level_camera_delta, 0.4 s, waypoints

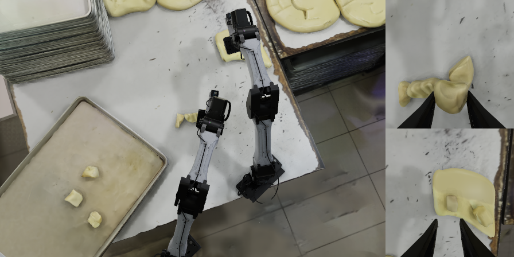R 168 1357 635, -8 96 28, 96 -1 28, 42. L 65 1413 352, -6 92 39, 98 12 -13, 53. Camera 1459, 0 98 21, 100 0 0

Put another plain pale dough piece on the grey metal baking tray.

R500500500500500500501 L500498500500500500497
